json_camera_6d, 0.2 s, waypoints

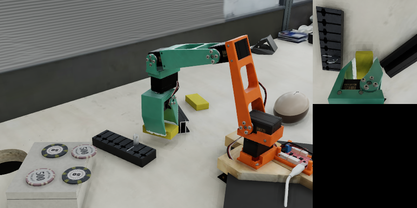R 9 39 679, 3 91 42, 50 -38 78, 29. Camera 352, -1 -91 -42
{"arm": {"position": [0.009, 0.039, 0.679], "rotation": [-0.866, -0.190, 0.463, 0.500, -0.379, 0.779], "gripper": 0.029}}

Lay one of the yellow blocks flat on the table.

{"arm": {"position": [0.017, 0.044, 0.670], "rotation": [-0.856, -0.195, 0.479, 0.516, -0.375, 0.770], "gripper": 0.000}}
